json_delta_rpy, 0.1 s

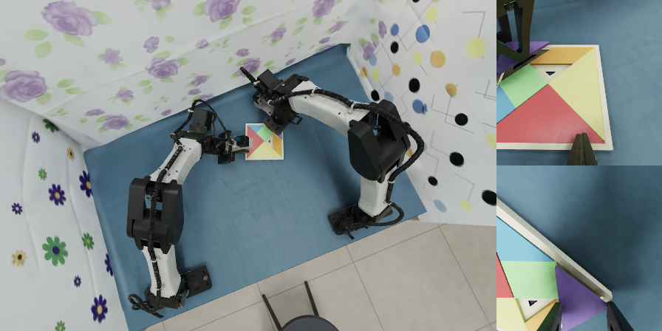R 374 -174 28, 0 -1 -100, 42 -91 1, 40. L 333 -37 20, -29 -77 -57, -93 36 0, 0. Camera 141 25 807, 18 -7 -98, -36 -93 0

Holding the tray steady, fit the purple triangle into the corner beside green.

{"right": {"grip": 0.38}}
